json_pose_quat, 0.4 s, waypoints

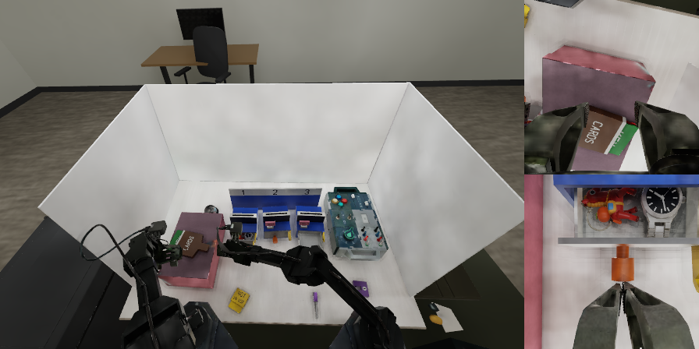R 315 185 50, 38 0 -93, -1 -100 -1, 0. L 180 406 227, 9 1 -100, -18 98 -1, 50. Camera -123 36 1010, 69 4 -72, 3 -100 -3
{"right": {"position": [0.315, 0.185, 0.050], "rotation": [0.003, -0.981, 0.004, -0.193], "gripper": 0.000}, "left": {"position": [0.180, 0.406, 0.227], "rotation": [0.044, -0.092, 0.995, 0.000], "gripper": 0.050}}

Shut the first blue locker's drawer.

{"right": {"position": [0.344, 0.184, 0.041], "rotation": [-0.004, -0.982, 0.004, -0.189]}}
